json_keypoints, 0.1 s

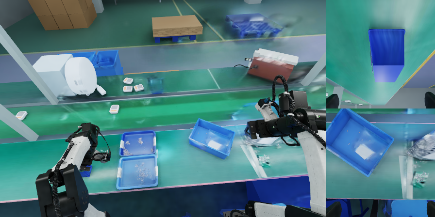R 272 -354 316, 47 0 -88, 2 -100 0, 94. L 296 461 115, -1 52 -86, -100 -1 0, 94. Camera -54 51 850, 68 -2 -74, -7 -100 -3
{"right": {"points": [215.2, -354.0, 421.4, 270.9, -296.6, 315.4, 272.7, -410.6, 315.8]}, "left": {"points": [296.9, 399.1, 217.5, 239.0, 460.4, 114.8, 353.0, 461.6, 114.6]}}

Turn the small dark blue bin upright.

{"left": {"points": [294.3, 399.7, 219.6, 234.8, 462.6, 118.7, 348.8, 463.6, 116.6]}}
